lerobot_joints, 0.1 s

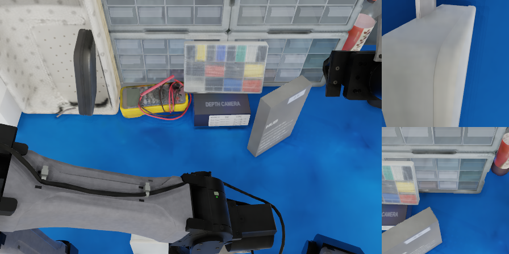R joints -20 51 65 -49 -17 -11, 273 -274 317, 84 1 -55, 0 -100 -1, 92. L joints -85 87 57 -64 -11 4, 59 6 80, 19 10 -98, -98 0 -19, 70. Camera -126 3 704, 58 -1 -81, -1 -100 1
{"right_j1.pos": -20.4, "right_j2.pos": 50.5, "right_j3.pos": 65.4, "right_j4.pos": -49.1, "right_j5.pos": -16.6, "right_j6.pos": -10.7, "right_grip.pos": 100, "left_j1.pos": -84.9, "left_j2.pos": 86.9, "left_j3.pos": 57.0, "left_j4.pos": -64.0, "left_j5.pos": -10.8, "left_j6.pos": 4.3, "left_grip.pos": 76}

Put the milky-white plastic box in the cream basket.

{"right_j1.pos": -20.4, "right_j2.pos": 50.5, "right_j3.pos": 65.4, "right_j4.pos": -49.1, "right_j5.pos": -16.6, "right_j6.pos": -10.7, "right_grip.pos": 100, "left_j1.pos": -80.3, "left_j2.pos": 90.6, "left_j3.pos": 59.5, "left_j4.pos": -66.4, "left_j5.pos": -7.6, "left_j6.pos": 11.4, "left_grip.pos": 69}
